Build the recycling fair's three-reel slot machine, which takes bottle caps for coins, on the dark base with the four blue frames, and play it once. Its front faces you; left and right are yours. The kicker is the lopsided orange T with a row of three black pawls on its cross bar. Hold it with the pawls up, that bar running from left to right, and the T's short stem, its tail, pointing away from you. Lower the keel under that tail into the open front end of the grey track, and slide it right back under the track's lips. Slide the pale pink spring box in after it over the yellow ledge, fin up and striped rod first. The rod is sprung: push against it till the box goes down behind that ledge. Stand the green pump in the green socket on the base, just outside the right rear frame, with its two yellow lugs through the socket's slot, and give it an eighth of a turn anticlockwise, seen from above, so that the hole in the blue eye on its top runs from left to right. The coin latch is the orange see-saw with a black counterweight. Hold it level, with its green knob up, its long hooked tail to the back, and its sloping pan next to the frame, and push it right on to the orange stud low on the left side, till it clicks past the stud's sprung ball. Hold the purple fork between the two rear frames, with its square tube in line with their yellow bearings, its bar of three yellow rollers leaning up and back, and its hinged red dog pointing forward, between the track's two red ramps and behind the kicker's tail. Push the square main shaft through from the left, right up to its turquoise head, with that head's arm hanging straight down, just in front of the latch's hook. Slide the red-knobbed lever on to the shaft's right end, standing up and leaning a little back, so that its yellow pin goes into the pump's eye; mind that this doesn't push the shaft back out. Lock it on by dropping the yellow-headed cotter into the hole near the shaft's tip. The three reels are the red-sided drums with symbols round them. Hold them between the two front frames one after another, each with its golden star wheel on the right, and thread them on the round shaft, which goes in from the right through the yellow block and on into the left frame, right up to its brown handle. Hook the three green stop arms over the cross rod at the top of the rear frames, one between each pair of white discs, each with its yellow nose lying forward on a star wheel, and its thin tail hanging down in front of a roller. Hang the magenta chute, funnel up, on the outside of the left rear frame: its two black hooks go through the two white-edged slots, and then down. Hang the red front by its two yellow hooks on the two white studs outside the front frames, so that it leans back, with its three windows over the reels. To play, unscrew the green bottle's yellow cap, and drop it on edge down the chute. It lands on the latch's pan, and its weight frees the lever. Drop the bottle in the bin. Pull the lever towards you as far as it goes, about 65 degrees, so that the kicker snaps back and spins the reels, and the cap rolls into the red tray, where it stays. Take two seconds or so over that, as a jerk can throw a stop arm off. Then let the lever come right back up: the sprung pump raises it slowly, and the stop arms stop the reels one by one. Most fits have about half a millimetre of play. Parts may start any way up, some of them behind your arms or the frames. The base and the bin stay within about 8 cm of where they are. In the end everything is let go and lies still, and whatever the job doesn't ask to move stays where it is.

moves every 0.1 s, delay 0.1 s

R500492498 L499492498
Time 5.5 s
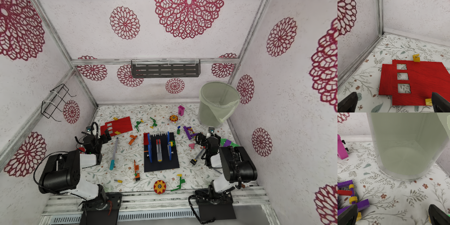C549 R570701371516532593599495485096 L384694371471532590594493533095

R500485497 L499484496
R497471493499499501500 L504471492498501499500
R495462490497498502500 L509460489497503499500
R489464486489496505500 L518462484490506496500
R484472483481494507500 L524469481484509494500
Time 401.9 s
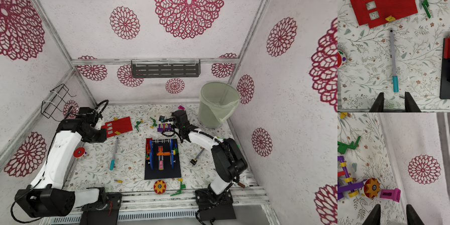C549 R508670392470545584528420553035 L410666341500595531600499503025

R505498495478523512500
R505503497478524512500
R504512498478524512500
R502521498478524512500
R503526497478523511500
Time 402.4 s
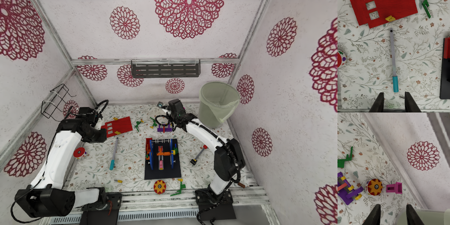C549 R507660392480554582553435555035 L410666341500595531600499503025

R502525498479523511500
R501523499480523512500
R501524499480524512500
R502528498480524512500
R503531498480524511500
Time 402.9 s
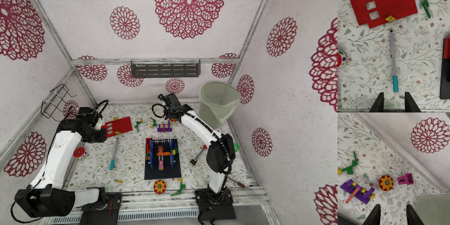C549 R505659394489566575576457549035 L410666341500595531600499503025

R502537497480524511500
R501541497480524511500
R501547497480523511500
R500552497480523512500
R498559497480522513500
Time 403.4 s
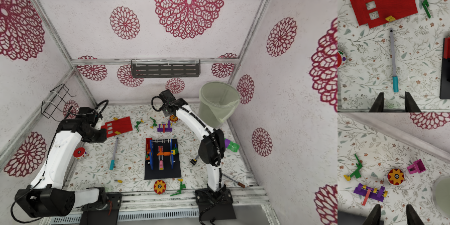C549 R504665395496576564592478532035 L410666341500595531600499503025

R497561497482520512500
R499553497485517509500
R500547498487514507500
R501544498489511505500
R502544498489509504500
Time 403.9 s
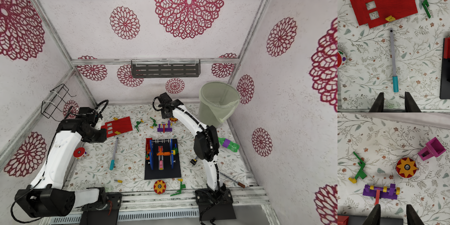C549 R501678395497584554599494515035 L410666341500595531600499503025

R502543498490508503500
R502542498490507502500
R502540498491506501500
R502539498491505501500
R502538497492505500500
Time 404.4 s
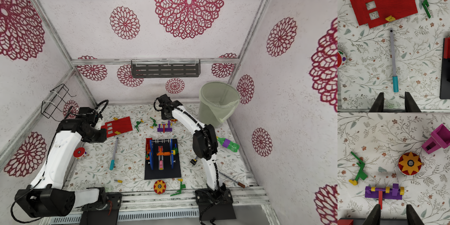C549 R501683396496586551600500508035 L410666341500595531600499503025

R503538497492504500500
R503537497492504500500
R503534497492503499500
R503531498493503498500
R504530497493502498500
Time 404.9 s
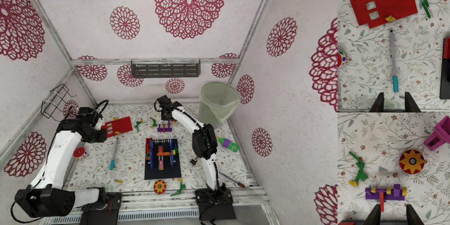C549 R501686396495587549600503504035 L410666341500595531600499503025

R504528497493502498500
R504527497494501498500
R504527497493501498500
R504524497494501498500
R503517497495501498500
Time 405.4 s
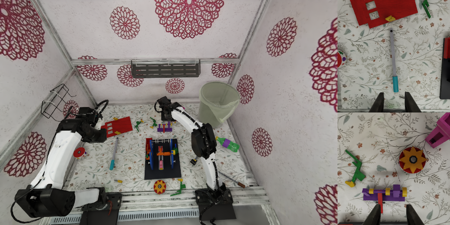C549 R501690396496588547600502504035 L410666341500595531600499503025

R502507496
R501500497
R501499497
R500499497
R500498498
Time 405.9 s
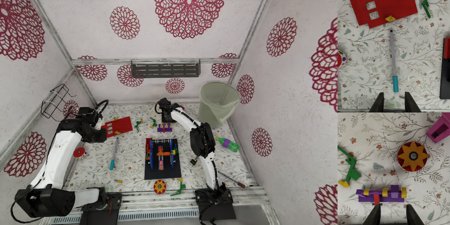C549 R502694395498590544600501503035 L410666341500595531600499503025

R500498499
R499498500
R499497500
R499497501
R499497501
R499497501
R499497501
R499497501
R499497501
R499497501
R500497501
R500497501
R500502504
R499506506
R499513509502500500500
R499518512
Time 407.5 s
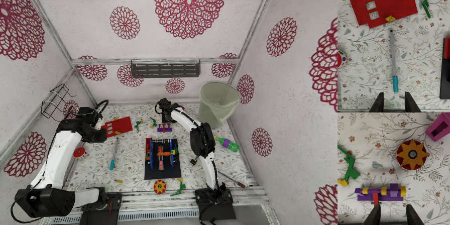C549 R502694395498590543600501503035 L410666341500595531600499503025

R500522513
R502526511
R503525509
R503522508
R503521507
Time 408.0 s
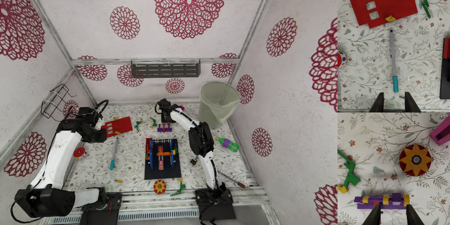C549 R501697398497589545600502502035 L410666341500595531600499503025

R503522506
R504523506
R504521505
R505519504
R504517502
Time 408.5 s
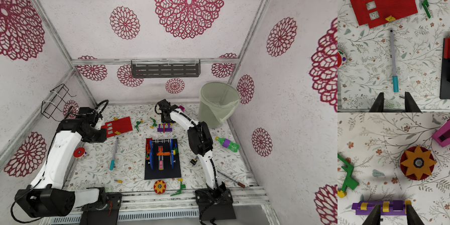C549 R500700400497589546600502502035 L410666341500595531600499503025

R504516502
R504516501
R504516501
R504515500
R503510500
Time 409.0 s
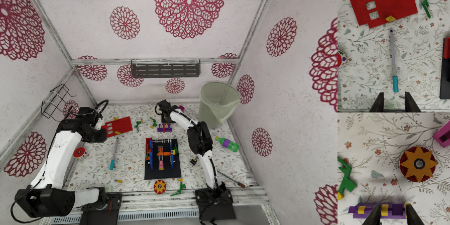C549 R501702400498589545600501502035 L410666341500595531600499503025

R501503500
R500499501
hold
hold
hold
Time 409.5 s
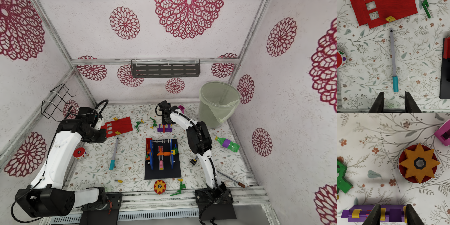C549 R501704400498589545600501503035 L410666341500595531600499503025

R501499499501500500465
R501499499501500500465
R501498500501500500486
R500498500500500500487
R500498499500500500487
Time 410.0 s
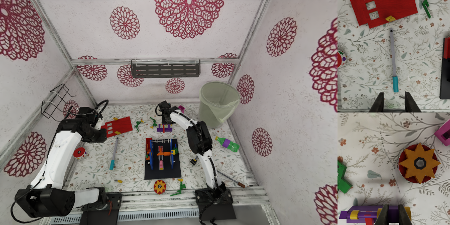C549 R501704400498589545600501503014 L410666341500595531600499503025

R500498500
R499496499
R498495498
R498486498
R498477498
R498465498
R497454500
R497461501
R498474498
R500487496
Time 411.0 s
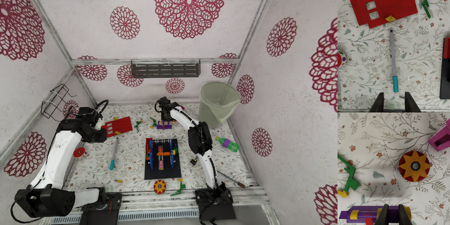C549 R501696401498589545600501503014 L410666341500595531600499503025

R499489497
R498487499
R497487501
R497487501
R497489502
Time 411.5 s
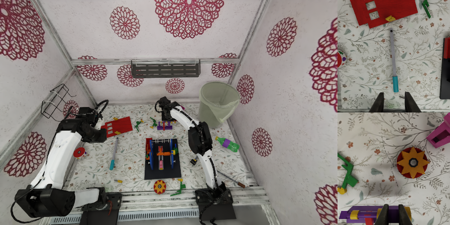C549 R502695400499590544600500503014 L410666341500595531600499503025

R499493500
R500495500
R500496500
R499496500
R499496500
R500496501
R500496501
R500496501
R499497500
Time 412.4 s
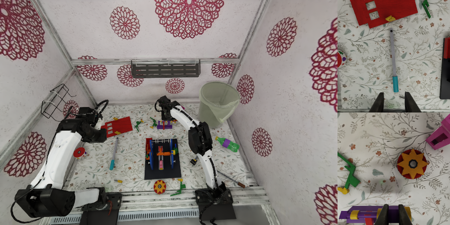C549 R501694400499590544600500503014 L410666341500595531600499503025

R500498500
R500499500
hold
R500502500
R500502500
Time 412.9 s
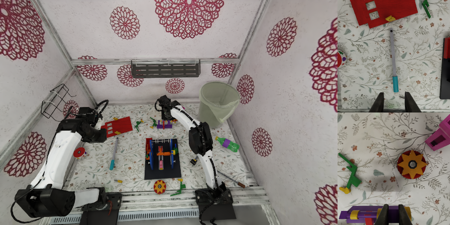C549 R501692400498589545600501503014 L410666341500595531600499503025

R500502500
R500502500
R500502500
R497496492502500500490 L501509495
R495490483503500500490 L502517490499499500500
R493482472506501500490 L503528483497499500507
R490474468508502500490 L504533481497498500507
R490472469509503500490 L504533483498497500500
R492474471509504500490 L504534484498497500500
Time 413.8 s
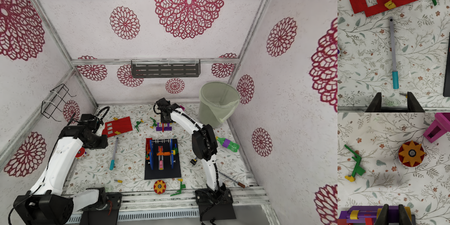C549 R500687390498587549600500503014 L411674335500596527600498504032

R495478471509505500490 L503533485499496500500
R497482472507505499490 L503533486499496500500
R496481471508506499490 L503534485499496500507
R496481472508506499490 L503533485499496501507
R499484472506506498490 L502531486499496501500
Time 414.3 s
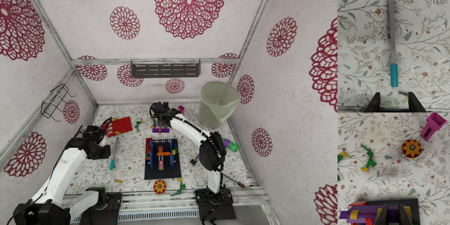C549 R496674376498581559600503500014 L412689325500597523600498507038

R502490480504505498490 L501523491499497501500
R506499490502505497490 L501519493499497500500
R508507496500504496490 L501518494
R508511498499503495490 L501519492
R507511499498502495490 L501517492499498501500
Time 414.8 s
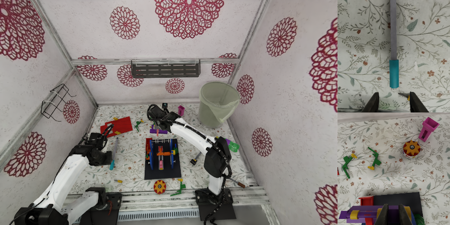C549 R494669371498577563600505498014 L413696321500598522600498510038

R506510499498501496490 L501514494
R506509499498501496490 L501512495
R504509499499501496490 L500512495498498501500
R503508500499501497490 L500512495
R502506500 L500513494
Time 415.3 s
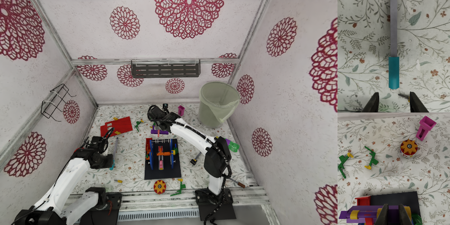C549 R496670370500578563600502496014 L413699319499598522599498511038

R501505501 L500511494
R499505501 L500508496
R499504500 L500505498
R499504500 L500505498
R499504501 L500506497
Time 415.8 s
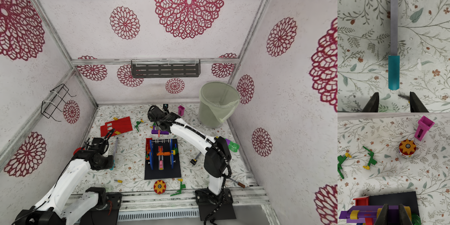C549 R496670370501578563600502496014 L414701318499598521599498511038

R499504501 L500506497
R499503501 L499505498
R500500500 L499502499
hold
hold
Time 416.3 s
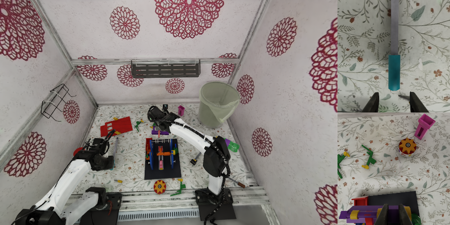C549 R496672371502578562600501496014 L413702318498598521599499512038

hold
hold
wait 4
L500506501
L499511502499499499500
L499517504
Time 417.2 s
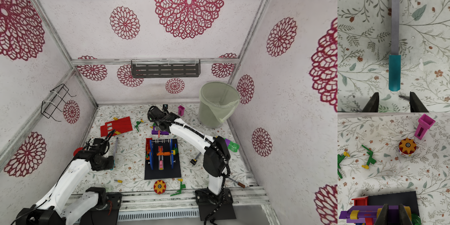C549 R496672371502578562600501496014 L413704318498598519599500512038

L500518507
L500516509
L501509509
L501507509503500499500
L500506508503500499500
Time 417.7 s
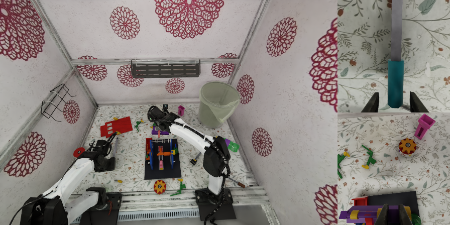C549 R496672371502578562600501496014 L413710318498598517599500512038

L500508506
L500508505
L500507505
L500507505
L500505505
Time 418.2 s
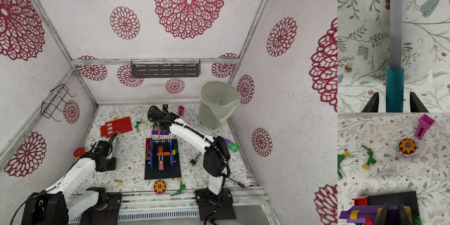C549 R496672371502578562600501496014 L413714319498598518599499512038

L500503504
L500501504
L499500502
L499500501
hold
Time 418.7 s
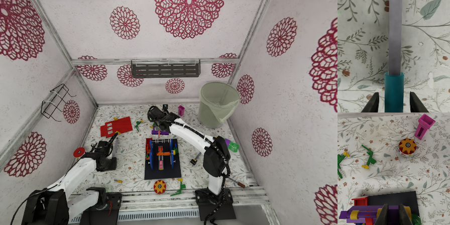C549 R496672371502578562600501496014 L413715320498598519599499513038

L500499501500500499462
L500499501500500499462
L501499501500501499482
L501499501500501499481
L501499501500501500481
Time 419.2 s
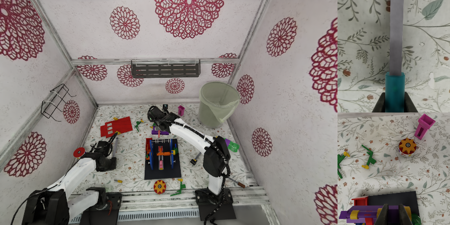C549 R496672370502578562600501496014 L413715320499598519599499513020

L500498501
L499496501
L500487501
L501479500
L502467500
L502459502
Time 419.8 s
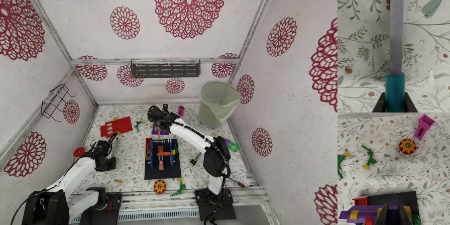C549 R496671370502578562600501496014 L413712320498598518599499513020

L502468502
L501481500
L501492496
L502493498
L502493502
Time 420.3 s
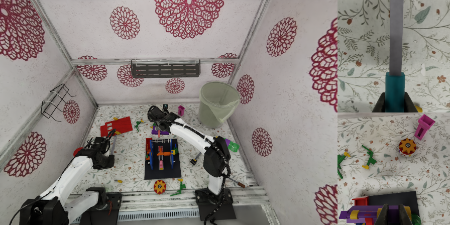C549 R496671370502578562600501496014 L413705320498598518599499513020

L502492504
L502492505
L502493504
L501496502
hold
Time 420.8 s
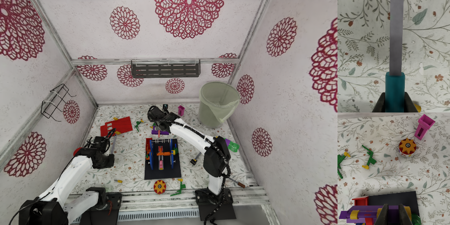C549 R496671370502578562600501496014 L413704320499598519599499512020

hold
hold
hold
L493500500500504500490
L487500498500507500490
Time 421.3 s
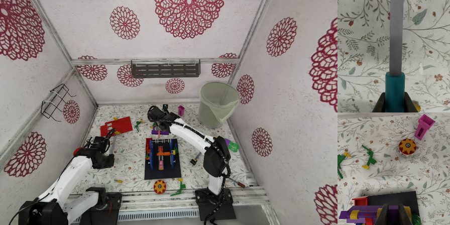C549 R496671370502578562600501496014 L413703320499598519599499512020

L476501495501515500490
L470501492501523501490
L467502490500529501490
L469504488499534501490
L471505488499537500490
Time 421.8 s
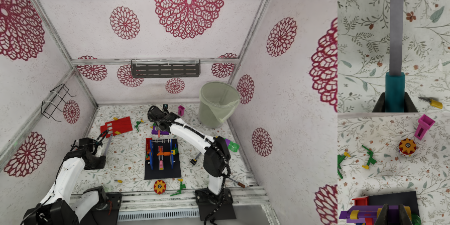C549 R496671370502578562600501496014 L399703317500598519600500499020

L472503490500538500490
L472501493502539500490
L472500494502539499490
L473501493502538499490
L474501492502538498490
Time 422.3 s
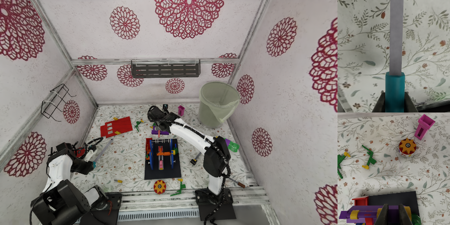C549 R496671370502578562600501496014 L386703313505599516595501468020

L479501493502534497490
L484501493502531496490
L491502495502526496490
L497502495502521495490
L503510497502515495490
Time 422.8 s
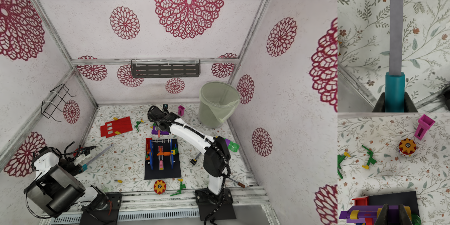C549 R496671370502578562600501496014 L373703310508599514580502440020

L507516498502510494490
L509519498502507494490
L511521498501505493490
L513521497501503493490
L512519498501502493490
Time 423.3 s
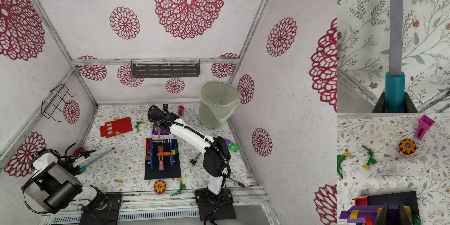C549 R496671370502578562600501496014 L372707310509599513574502433020

L513518497501502494490
L513518498501502493490
L513518497501502493490
L513516497501502493490
L514513496501501493490
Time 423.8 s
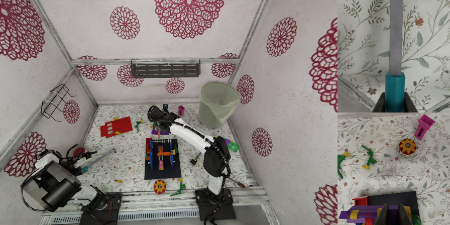C549 R496671370502578562600501496014 L371710310509599514573503432020

L514511496501501493490
L515510496500501493490
L515509496500501493490
L515509495500501492490
L516509495500501492490
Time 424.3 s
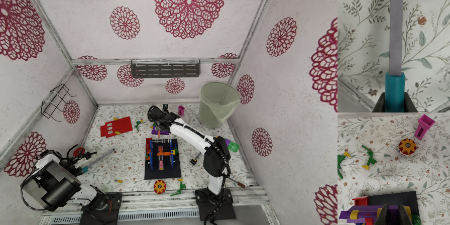C549 R496671370502578562600501496014 L371711310509599514573503432020

L514507496500501493490
L509504498500501496490
L504501500
L503501499
L502501499
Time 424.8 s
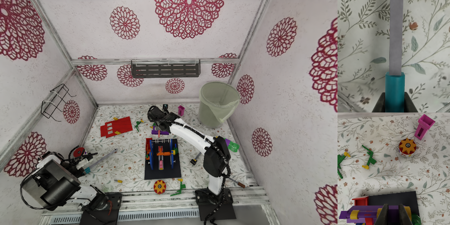C549 R496671370502578562600501496014 L374713310514598515573500432020

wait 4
L500501499
L500503499
L500504499
L499505500
L498505501
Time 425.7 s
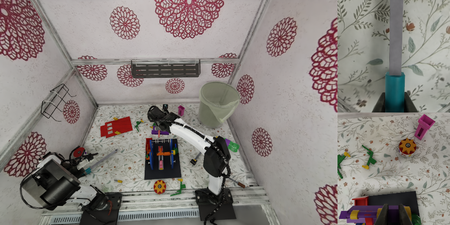C549 R496671370502578562600501496014 L375714309515598514573498432020

L497504502
L497504502
L496503502
L497502501
L500500500500500500490
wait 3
L499500501500500501515
L499500501500500501515
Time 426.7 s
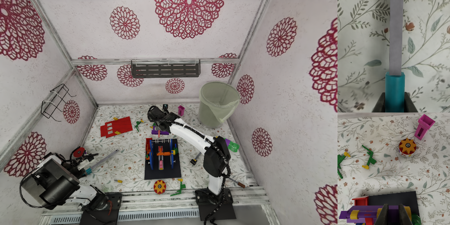C549 R496671370502578562600501496014 L375715309516598514573498432020

L499500501500500501513
hold
hold
hold
hold
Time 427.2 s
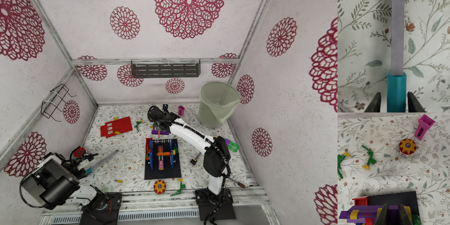C549 R496671370502578562600501496014 L375715309516598514573498432033

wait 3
L498497498
L498493497
L497483496
L495473495
L497461499500498499500
L501455502500496498500
L517457510499490493500
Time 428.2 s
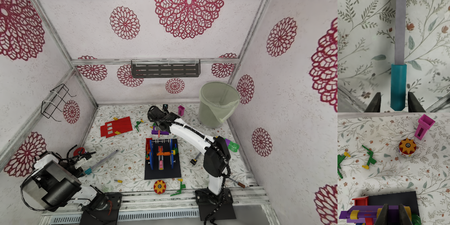C549 R496671370502578562600501496014 L374708309514598515574499432033

L530460518499483488500
L538465524499478484500
L537466525500474483500
L532468523500471483505
L528469522500470484505
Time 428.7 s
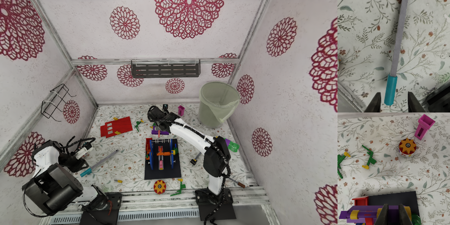C549 R496671370502578562600501496014 L384695318524596518585489449035

L525471520500470484505
L523473520501471484500
L520475518501472484500
L517476517502472484500
L514478515502472484500
